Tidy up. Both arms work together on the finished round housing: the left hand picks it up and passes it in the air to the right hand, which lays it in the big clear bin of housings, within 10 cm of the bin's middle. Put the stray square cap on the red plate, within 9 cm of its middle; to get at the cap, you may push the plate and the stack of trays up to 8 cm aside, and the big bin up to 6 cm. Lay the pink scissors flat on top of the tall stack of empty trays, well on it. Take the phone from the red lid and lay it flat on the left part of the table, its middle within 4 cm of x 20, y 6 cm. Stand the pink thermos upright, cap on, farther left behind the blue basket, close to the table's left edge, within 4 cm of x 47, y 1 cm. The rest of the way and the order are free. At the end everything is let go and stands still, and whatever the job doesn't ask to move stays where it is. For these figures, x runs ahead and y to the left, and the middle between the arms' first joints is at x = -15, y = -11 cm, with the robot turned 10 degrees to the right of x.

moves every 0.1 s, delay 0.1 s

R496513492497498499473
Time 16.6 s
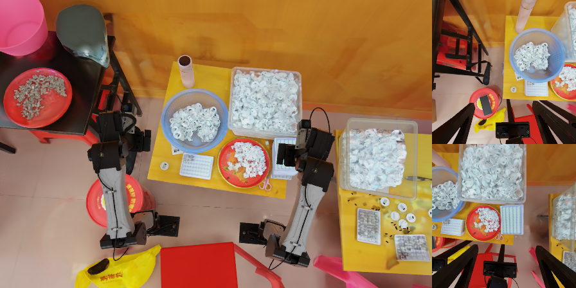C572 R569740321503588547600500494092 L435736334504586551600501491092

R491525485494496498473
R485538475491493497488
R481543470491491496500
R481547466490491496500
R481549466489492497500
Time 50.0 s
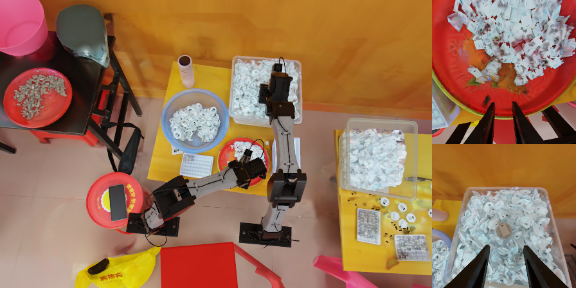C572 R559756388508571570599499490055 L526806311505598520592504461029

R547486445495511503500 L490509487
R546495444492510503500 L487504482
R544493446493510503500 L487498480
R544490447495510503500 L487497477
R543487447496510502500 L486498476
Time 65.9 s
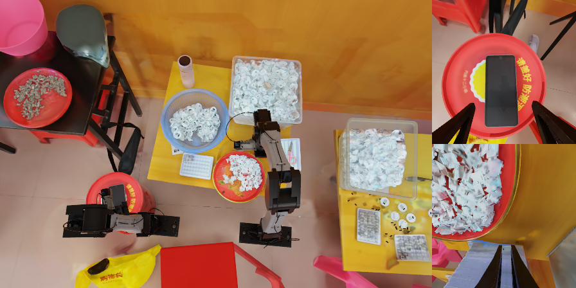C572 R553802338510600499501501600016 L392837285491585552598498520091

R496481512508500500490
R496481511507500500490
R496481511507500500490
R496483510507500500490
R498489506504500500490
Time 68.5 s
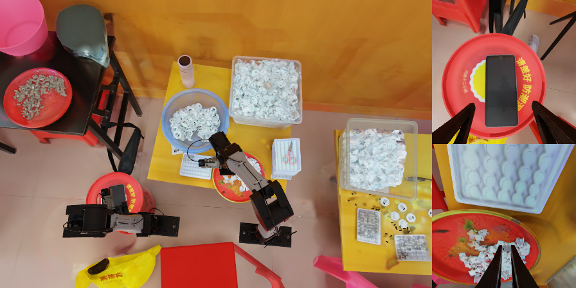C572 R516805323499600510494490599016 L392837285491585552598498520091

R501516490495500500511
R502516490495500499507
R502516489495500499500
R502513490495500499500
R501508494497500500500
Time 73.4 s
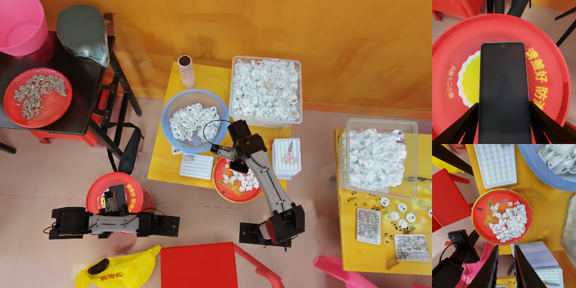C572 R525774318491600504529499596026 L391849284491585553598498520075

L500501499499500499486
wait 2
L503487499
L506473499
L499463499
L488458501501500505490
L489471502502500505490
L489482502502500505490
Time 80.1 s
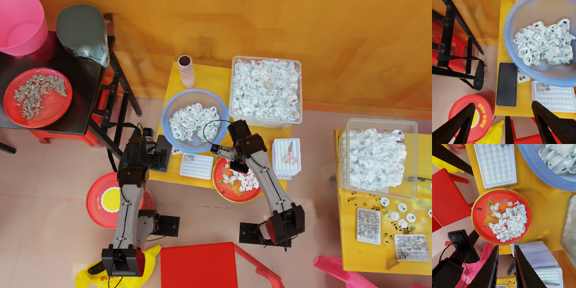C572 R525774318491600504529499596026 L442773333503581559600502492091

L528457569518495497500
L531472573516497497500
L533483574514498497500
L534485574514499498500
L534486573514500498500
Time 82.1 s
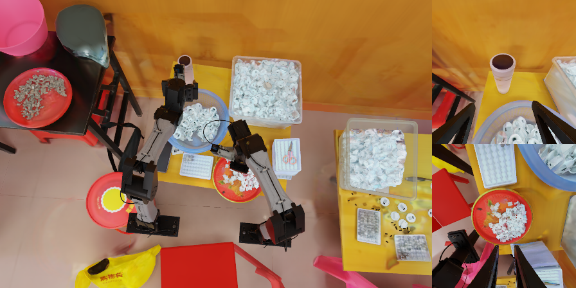C572 R525774318491600504529499596026 L470762401506549587600500493091

hold
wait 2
L499506512
L496511524500501499500
L497519535
L498524539
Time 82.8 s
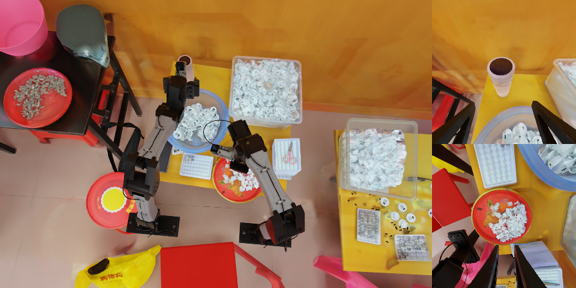C572 R525774318491600504529499596026 L472766407507549587600500492091

L496523538
L496520535499499500500
L496515531
L496512528501499500500
L493509517
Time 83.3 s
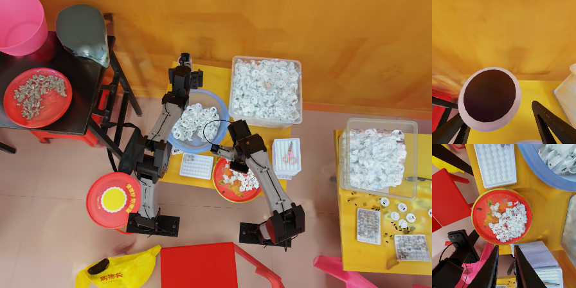C572 R525774318491600504529499596026 L474773422507548587600500491091

L491507508
L490502503
L490499502
L490500502
L491500502
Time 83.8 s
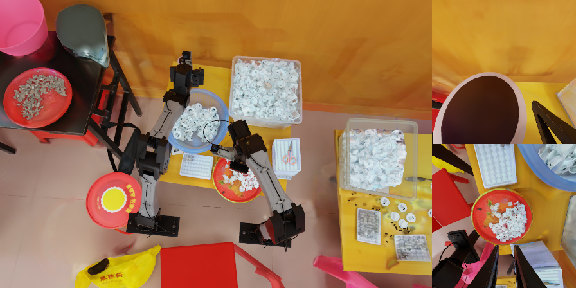C572 R525774318491600504529499596026 L474775424507549587600501492091

L495500501
hold
hold
hold
hold
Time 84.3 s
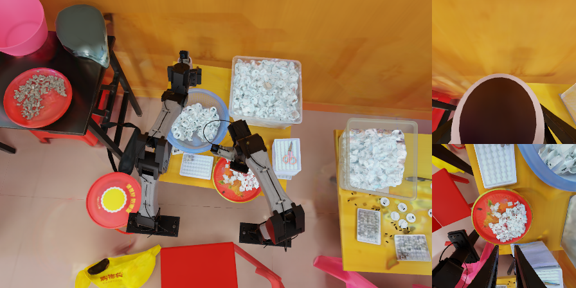C572 R525774318491600504529499596026 L472775424506549587600501493091

hold
L500500499500500500460
L500500499500500500460
L500500499499500500469
L501500499499500500483
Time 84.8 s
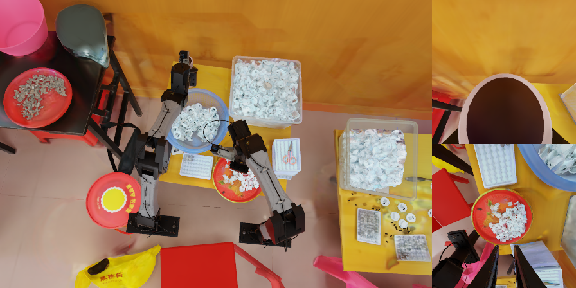C572 R525774318491600504529499596026 L472775424506549587600501493058

L501500499500500500483
L501500500500500500483
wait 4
L500480499501500500490
L500460498503500500490
L488463491502497501490
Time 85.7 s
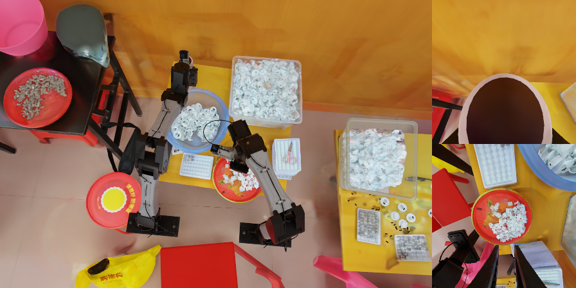C572 R525774318491600504529499596026 L472775423506552585600501492058

L476466484502494501490
L463465477504492501490
L450464472506490500490
L446468473508489500490
L448471476508489500490
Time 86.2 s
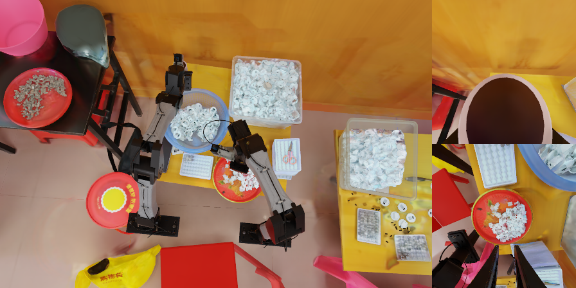C572 R525774318491600504529499596026 L461775416501555583600502498058

L464484483506492501490
L479497489504495501490
L489502494504497501490
L491506493503497501490
L491511492
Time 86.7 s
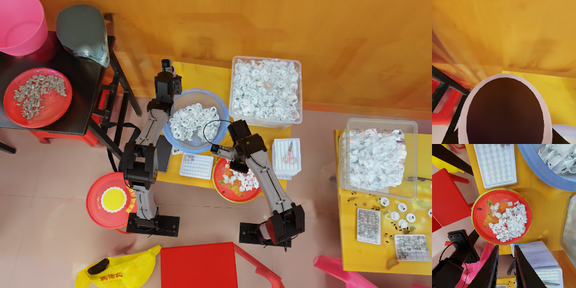C572 R525774318491600504529499596026 L454775413497550586600501503058

L491516491
L494508494499499500490
L497501497499500499490
L497501497498500499535
L496500497498500500535
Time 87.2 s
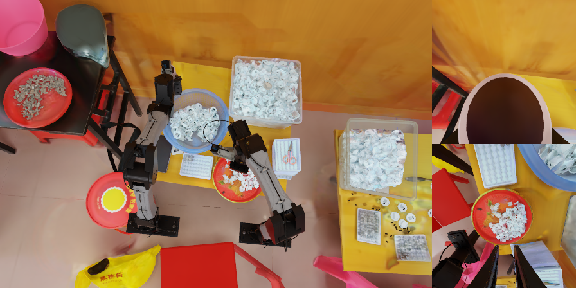C572 R525774318491600504529499596026 L454775413497548588600501503063

L496498498500500500523
L496496499
L496496499
L496496499
L496496499
L496496499
L498497499
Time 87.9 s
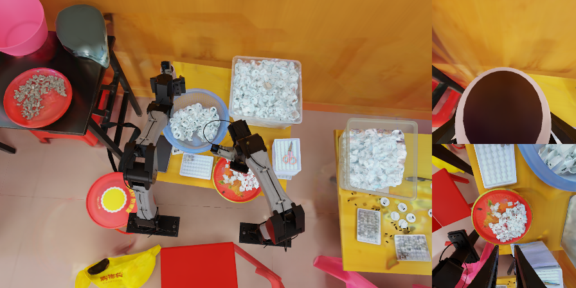C572 R525774318491600504529499596026 L453776413497549587600501503091

L499498498
L503485486501499499500
L507473473503498499500
L506463462503499499500
L504461457
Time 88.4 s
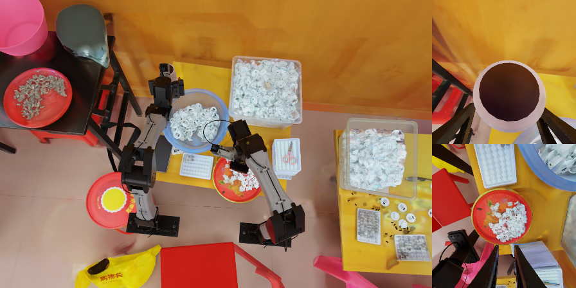C572 R525774318491600504529499596026 L452771407496548588600501504091

L505463453
L506467451498500500500
L506474459
L505477468
L504490482
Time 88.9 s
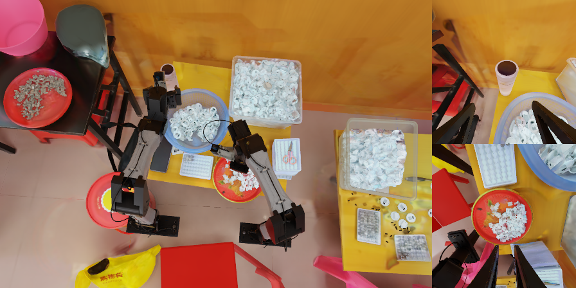C572 R525774318491600504529499596026 L452757390497547588600500503091

L505501490
L506506496497500501500
L506507496497500501500
L505505497
L505504498
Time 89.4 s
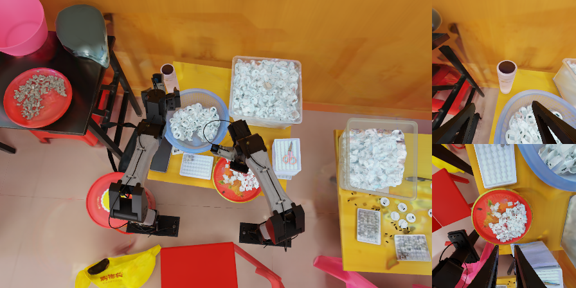C572 R525774318491600504529499596026 L453755387497547588600500503091

L504504498
L502503499
L501502499
L500502500
hold
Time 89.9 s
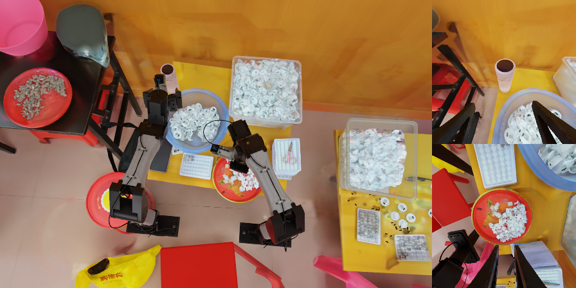C572 R525774318491600504529499596026 L454755387497548588600501503091

hold
hold
hold
hold
hold
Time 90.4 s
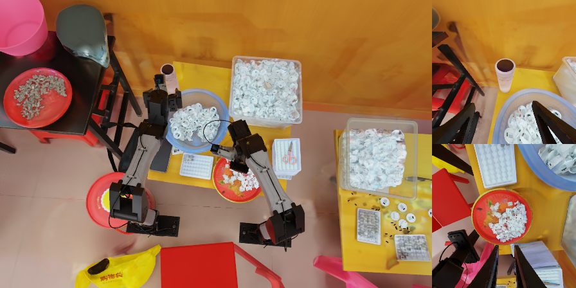C572 R525774318491600504529499596026 L454755387497548588600501503091

hold
hold
hold
hold
hold
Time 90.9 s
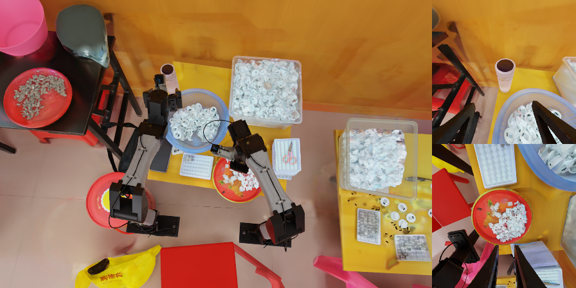C572 R525774318491600504529499596026 L454755387497548587600501503091

hold
hold
hold
hold
hold
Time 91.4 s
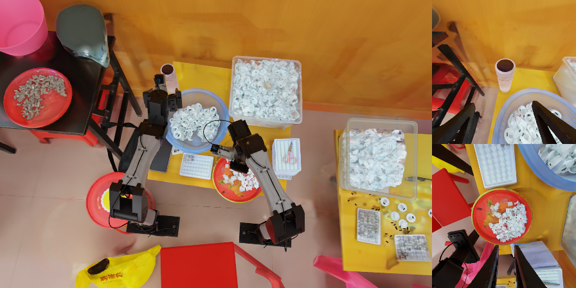C572 R525774318491600504529499596026 L454755387497548587600501503091

done
